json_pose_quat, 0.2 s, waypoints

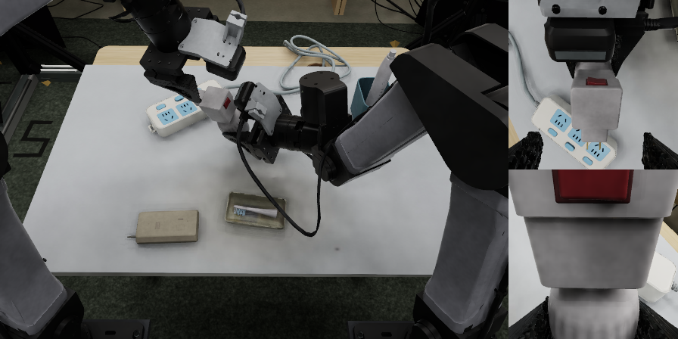R 361 29 73, 43 84 -32, 89 -36 26, 49. L 346 72 193, 14 -30 -94, -90 37 -24, 66. Camera -70 -5 567, 56 0 -83, 0 -100 1
{"right": {"position": [0.361, 0.029, 0.073], "rotation": [0.231, -0.627, -0.516, -0.536], "gripper": 0.049}, "left": {"position": [0.346, 0.072, 0.193], "rotation": [0.025, 0.539, -0.826, 0.165], "gripper": 0.066}}

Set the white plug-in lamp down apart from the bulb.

{"right": {"gripper": 0.005}, "left": {"position": [0.347, 0.063, 0.164], "rotation": [0.012, 0.536, -0.828, 0.164]}}
